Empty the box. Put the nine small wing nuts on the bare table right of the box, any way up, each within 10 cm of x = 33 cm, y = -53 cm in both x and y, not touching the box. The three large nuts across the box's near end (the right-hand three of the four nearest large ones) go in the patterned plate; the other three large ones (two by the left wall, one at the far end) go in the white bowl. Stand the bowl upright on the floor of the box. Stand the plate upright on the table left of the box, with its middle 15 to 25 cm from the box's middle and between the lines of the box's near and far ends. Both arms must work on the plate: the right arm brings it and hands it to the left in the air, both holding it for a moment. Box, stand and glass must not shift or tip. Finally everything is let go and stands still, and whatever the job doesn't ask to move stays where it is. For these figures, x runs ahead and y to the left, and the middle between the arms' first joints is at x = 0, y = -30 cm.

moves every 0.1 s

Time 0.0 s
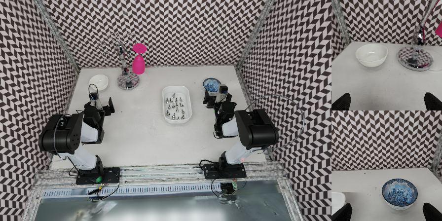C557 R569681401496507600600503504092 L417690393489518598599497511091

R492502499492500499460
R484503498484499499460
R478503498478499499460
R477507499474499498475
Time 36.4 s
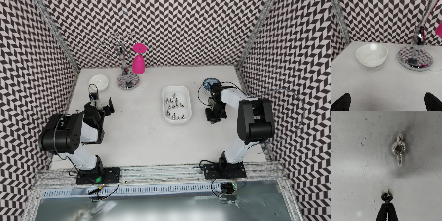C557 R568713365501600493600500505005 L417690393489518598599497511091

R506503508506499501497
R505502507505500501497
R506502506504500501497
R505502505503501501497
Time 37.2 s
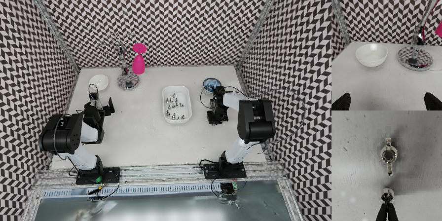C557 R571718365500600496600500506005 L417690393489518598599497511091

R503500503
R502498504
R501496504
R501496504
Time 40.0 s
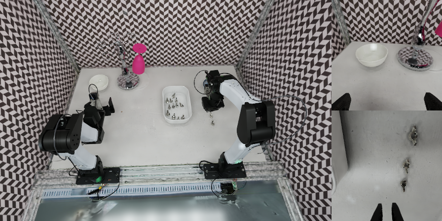C557 R559697376498600506599501512014 L417690393489518598599497511091

R468495509496498499506
R466502513496499499506
R466505516497499499500
R466506519499499499500
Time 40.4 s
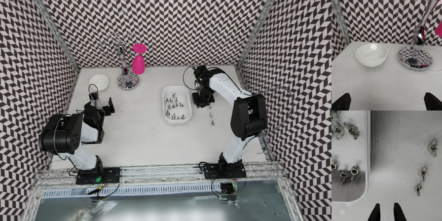C557 R547695380498600504599501516019 L417690393489518598599497511091

R465506520500499499500
R466506520500498499500
R465508522
R466511522500498498500
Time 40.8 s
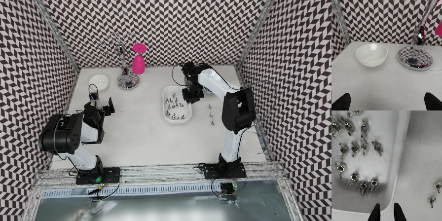C557 R534695387497600506598502519019 L417690393489518598599497511091

R467513521
R472522518500498498500
R478528516500498498500
R483531514501498498500
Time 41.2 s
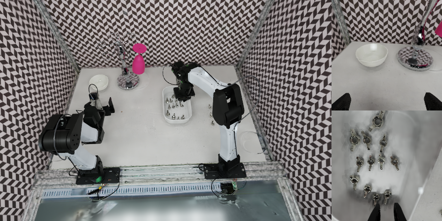C557 R525699391497600505598502522019 L417690393489518598599497511091

R485528515502498498500
R489525514503498499500
R492522513503499499500
R495521511503499499500
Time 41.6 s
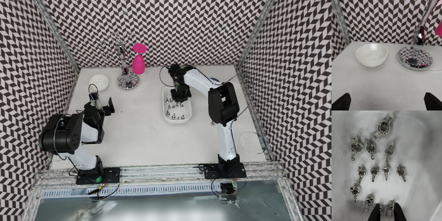C557 R522705394497600506597501523019 L417690393489518598599497511091

R497521508
R498522505
R499524503
R500525502
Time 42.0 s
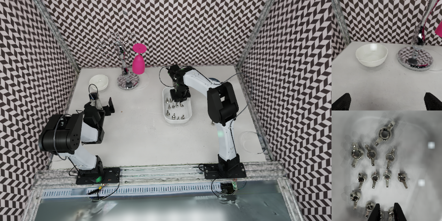C557 R521707395497600507597502523019 L417690393489518598599497511091

R500525501
R500522501
R500518501
R500516500
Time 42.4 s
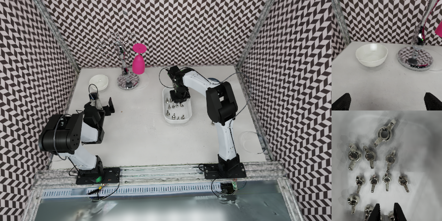C557 R521709395497600507597502523019 L417690393489518598599497511091

R500516500
R501516499
R501516499
R501514499
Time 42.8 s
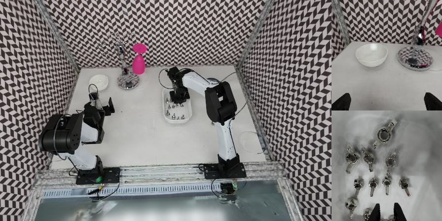C557 R521711396498600507597501523019 L417690393489518598599497511091

R500508500
R500502501
hold
hold
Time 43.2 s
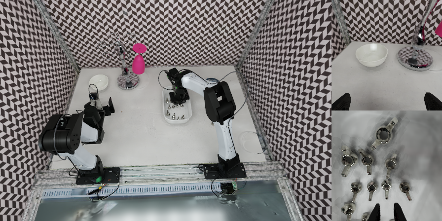C557 R521713396498600507597500523019 L417690393489518598599497511091

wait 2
R500504499
R500508499
R499510499
R499509501
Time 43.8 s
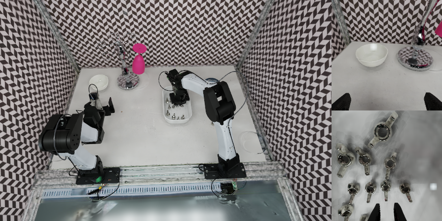C557 R521715395499600507597500523019 L417690393489518598599497511091

R498510502
R499511501
R499512500
R499510500
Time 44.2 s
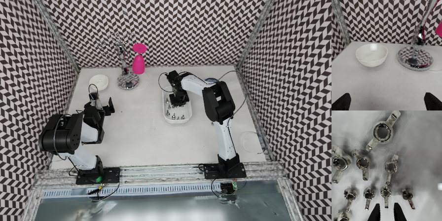C557 R521717395499600507597500523019 L417690393489518598599497511091

R499506501
R499503501
R499502501
R499502500
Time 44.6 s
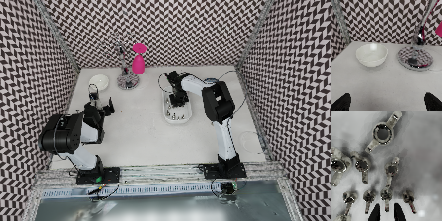C557 R521718396498600507597500523019 L417690393489518598599497511091

R499502500
hold
R500502500500499500481
R500501500500499500481
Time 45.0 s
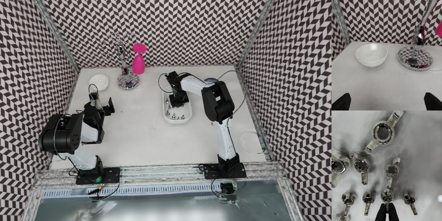C557 R521719396499600507597500523005 L417690393489518598599497511091

R500500500501499501494
hold
hold
hold
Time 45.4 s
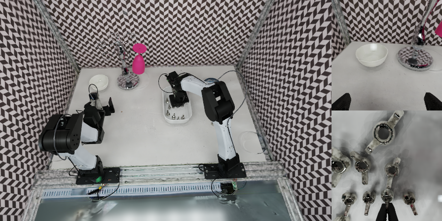C557 R521719396498600508597500524005 L417690393489518598599497511091

hold
hold
hold
hold
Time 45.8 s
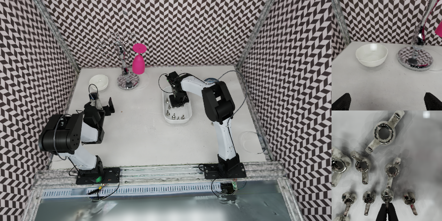C557 R521719396498600508597500524005 L417690393489518598599497511091

R504483498
R508466498499501500497
R515445498499502500497
R519424499501503501497
R515432503503503502497
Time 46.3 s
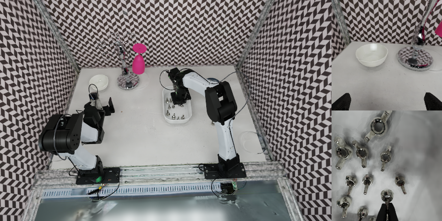C557 R523712394500600505597499524005 L417690393489518598599497511091

R529437498503504502497
R542448492501504500497
R551464489499504500497
R553477490500503500497
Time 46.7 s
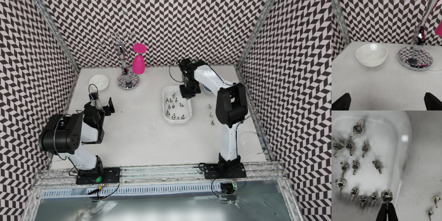C557 R536697395499600507598500519005 L417690393489518598599497511091

R548489489
R530493493
R523501500503500502497
R522507505505500502497
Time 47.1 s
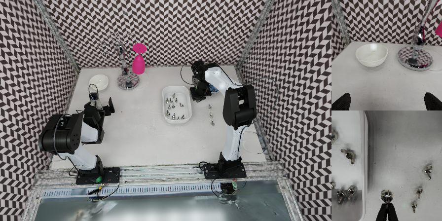C557 R548700391501600503598499518005 L417690393489518598599497511091

R526515505505501502497
R520506509506501502497
R516508513507502502497
R512509515508501502497
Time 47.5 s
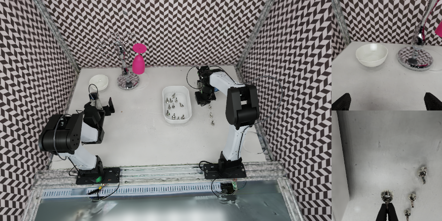C557 R556707390501600502599499516005 L417690393489518598599497511091

R512515512507501502497
R512514511506501502497
R509507513506502502497
R506505513505501502497
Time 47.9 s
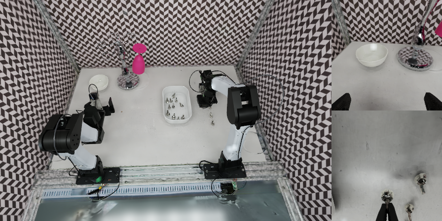C557 R559713391500600505599499515005 L417690393489518598599497511091

R504505512504501502497
R505508509503501501497
R505508507
R505507507
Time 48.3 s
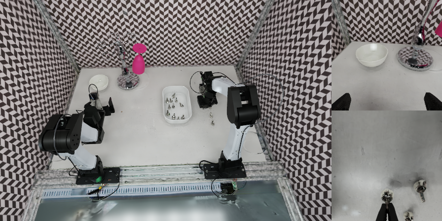C557 R560716392500600506599499516005 L417690393489518598599497511091

R506506508
R506506507
R506506506
R504503506
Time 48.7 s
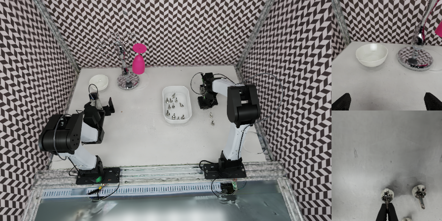C557 R561719392500600507599499516005 L417690393489518598599497511091

R503500506
R502499506
R502498506
R502498505
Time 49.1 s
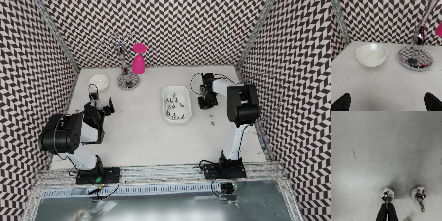C557 R561719392500600507599499516005 L417690393489518598599497511091

R502498505
R501498505501501501514
R500498505501501501509
R499497505501501501507
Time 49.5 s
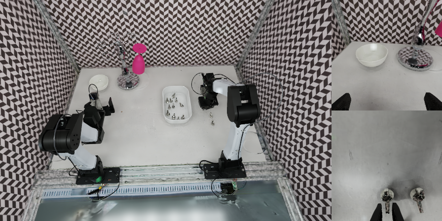C557 R562719393499600507599500515014 L417690393489518598599497511091

R499497505
R500497503
hold
hold
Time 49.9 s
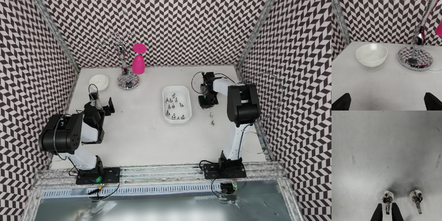C557 R562719394499600508599500515014 L417690393489518598599497511091

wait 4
R493483499500498499500
R487466499500495499500
R480448499501491498500
R475436496501486498500
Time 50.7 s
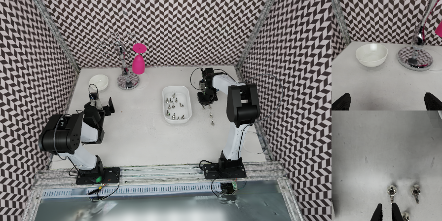C557 R558710396498600508598500518014 L417690393489518598599497511091

R468434493501483497500
R464438492500482496500
R461460491499483495506
R460479492498485495506
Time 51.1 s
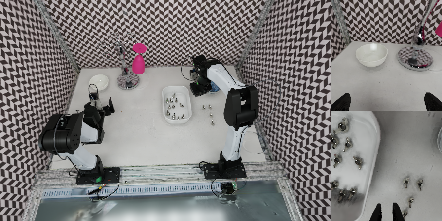C557 R545692397497599513594499534017 L417690393489518598599497511091

R462496494496487494500
R463508499496488494500
R463513503497488494500
R465513504499488495500
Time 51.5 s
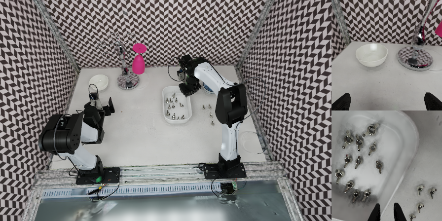C557 R532693398498599510589497546019 L417690393489518598599497511091

R476521505500488495500
R488528505501489496500
R496532505501490496500
R498532505502491496500
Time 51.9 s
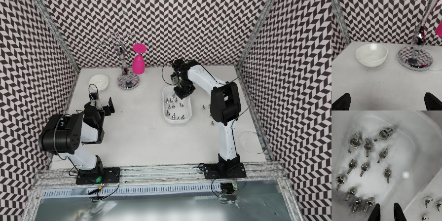C557 R527699398500600509585495553019 L417690393489518598599497511091

R498528506502492497500
R498524506503493498500
R498520505502494498500
R498517503502495498500
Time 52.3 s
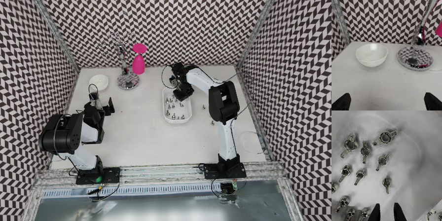C557 R527707399500600510582494557019 L417690393489518598599497511091

R499516503501495498500
R500516501501496498500
R500516501501496498500
R501517500500496498500
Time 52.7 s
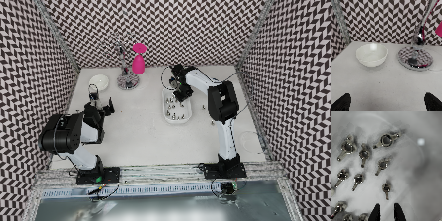C557 R527709400500599510581494559019 L417690393489518598599497511091

R501514500500497498500
R501511499500497498500
R501508498500498498500
R501507498500498498500
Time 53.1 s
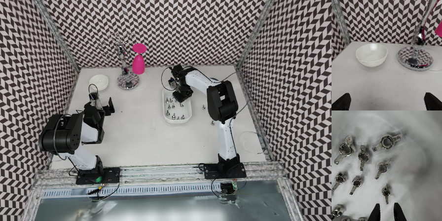C557 R526711400500599511580494560019 L417690393489518598599497511091

R501507498500498498500
R501507497500498498500
R502506498
R501503499
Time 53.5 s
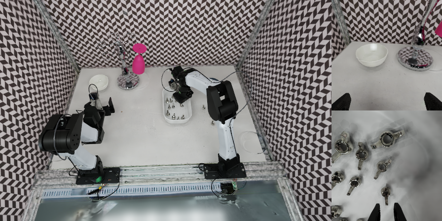C557 R527712400501599510579493561019 L417690393489518598599497511091

hold
hold
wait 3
R498505500
R497509502
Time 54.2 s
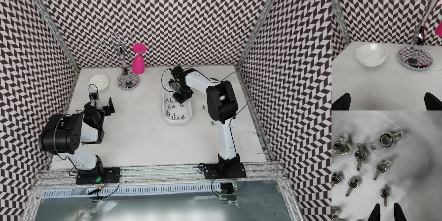C557 R527713400501599511579492561019 L417690393489518598599497511091

R497512503
R498511503
R498508504
R498507504
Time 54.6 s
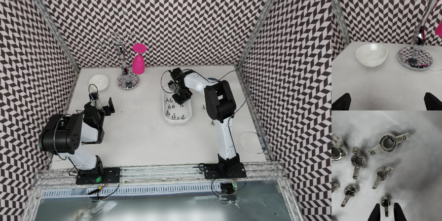C557 R527717401502599510579492561019 L417690393489518598599497511091

R498507505
R498507504
R498504503
R499501502
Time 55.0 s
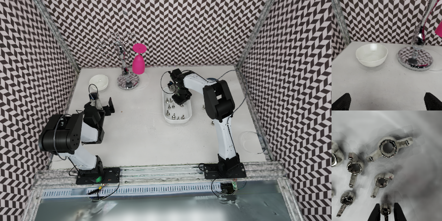C557 R526719401502599510579492561019 L417690393489518598599497511091

R499499502
R499499501
hold
hold
R499499501500500499481
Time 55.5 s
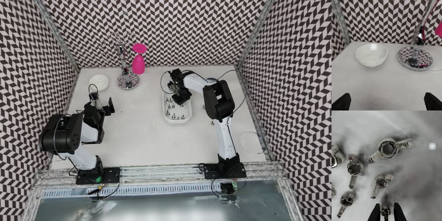C557 R526719402502599511579492561013 L417690393489518598599497511091

R500499501500500499481
R499499501500500500494
R499498502
R499498502
R499498502
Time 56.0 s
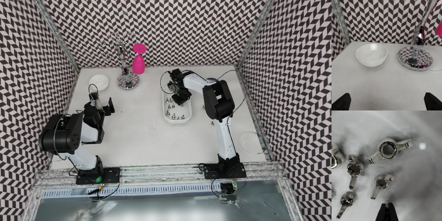C557 R526719402502599511579492561005 L417690393489518598599497511091

R499499501
hold
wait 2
R500483500500501500496
R500468500500503501496
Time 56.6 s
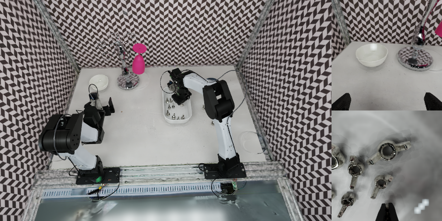C557 R526718402502599511579492561005 L417690393489518598599497511091

R501449499500506501496
R503437495499509502496
R516432486498512502496
R529432477498513502496
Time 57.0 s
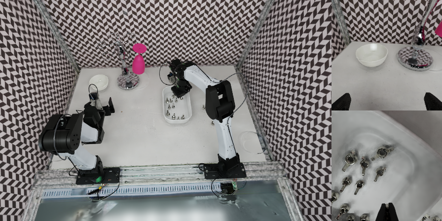C557 R525703404501599512582492556005 L417690393489518598599497511091

R540448469497513502496
R547465468498513502496
R546482469497512501496
R542498470497510501496
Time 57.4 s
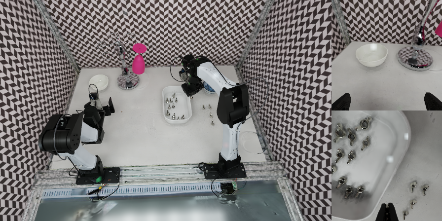C557 R539692396502600509588494546005 L417690393489518598599497511091

R538505475499509502496
R536508478501509503496
R531513486503509504496
R526519492505508504496
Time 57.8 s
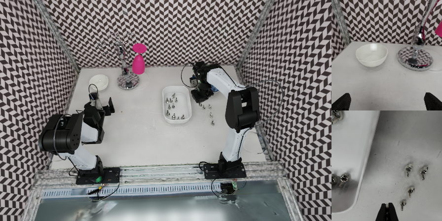C557 R551698388502600504593496537005 L417690393489518598599497511091

R522524495505508504496
R518527498505507504496
R514524502505507504496
R511519504506506503496
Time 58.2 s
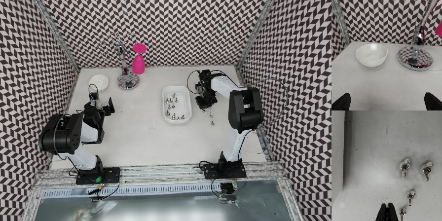C557 R557708385501600503595498531005 L417690393489518598599497511091

R508516505506505503496
R506511503505504502496
R506510502504504502496
R506509501503504502496
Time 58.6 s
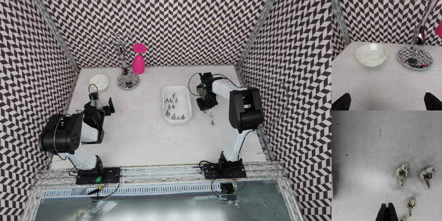C557 R558713386500600506596498529005 L417690393489518598599497511091

R506510499502504502496
R506510499501503502496
R505510498501503501496
R505511497
